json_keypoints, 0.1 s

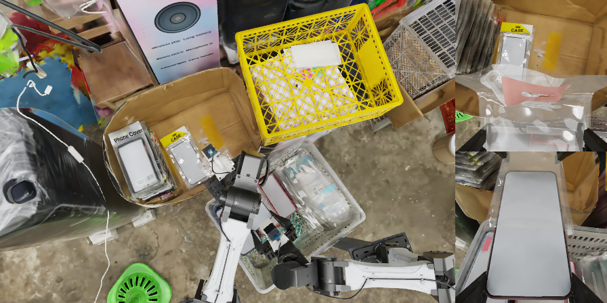R 228 77 913, 82 32 -47, 37 -93 2, 74. L 398 146 947, 48 17 -86, 36 -93 1, 81. Camera 279 167 1857, 18 -5 -98, -28 -96 0
{"right": {"points": [129.2, 38.8, 969.7, 210.1, 120.9, 912.2, 245.2, 34.1, 913.8]}, "left": {"points": [340.8, 125.3, 1050.0, 416.5, 99.1, 947.4, 379.9, 193.1, 946.0]}}

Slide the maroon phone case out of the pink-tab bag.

{"right": {"points": [97.1, 23.7, 964.0, 178.9, 99.2, 903.0, 210.1, 22.6, 906.3]}, "left": {"points": [341.7, 124.5, 1050.0, 417.3, 103.2, 948.6, 384.3, 187.3, 946.6]}}
